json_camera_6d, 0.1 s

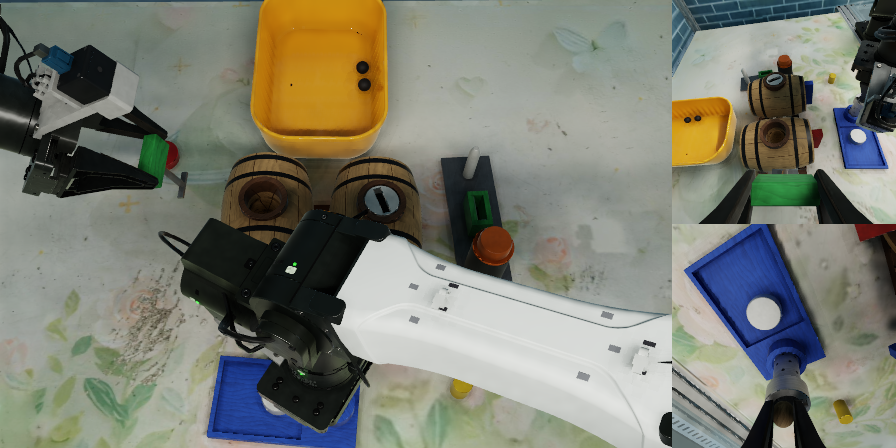R -10 147 639, 1 46 89, 52 -76 39, 15. L -163 -58 605, 85 26 46, -7 92 -39, 44. Camera 730, 0 -46 -89
{"right": {"position": [-0.010, 0.147, 0.639], "rotation": [-0.853, -0.461, 0.246, 0.522, -0.757, 0.393], "gripper": 0.015}, "left": {"position": [-0.163, -0.058, 0.605], "rotation": [0.519, -0.298, -0.801, -0.069, 0.919, -0.387], "gripper": 0.044}}

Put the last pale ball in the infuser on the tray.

{"right": {"position": [-0.010, 0.146, 0.638], "rotation": [-0.856, -0.457, 0.242, 0.517, -0.760, 0.394], "gripper": 0.029}, "left": {"position": [-0.164, -0.058, 0.605], "rotation": [0.520, -0.296, -0.801, -0.070, 0.920, -0.385], "gripper": 0.000}}
